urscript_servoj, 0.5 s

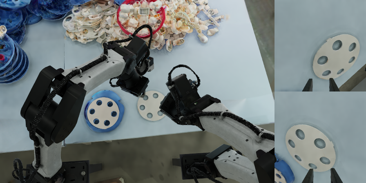R joints 28 76 27 -21 -9 65, 200 -123 49, 21 30 -93, -55 -75 -36, 26. L joints -39 122 83 -50 22 -3, 266 -33 49, -22 -30 -93, -54 -76 37, 25. Camera 34 -17 829, 29 -1 -96, -6 -100 -1
servoj([0.4847, 1.3300, 0.4668, -0.3726, -0.1631, 1.1427]) # right
rq_move(185) # right
servoj([-0.6774, 2.1322, 1.4423, -0.8691, 0.3812, -0.0550]) # left
rq_move(187) # left

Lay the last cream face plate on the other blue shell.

servoj([0.4691, 1.3790, 0.4060, -0.2748, -0.1749, 1.1233]) # right
rq_move(145) # right
servoj([-0.6884, 2.1623, 1.3948, -0.7877, 0.3855, -0.0760]) # left
rq_move(162) # left
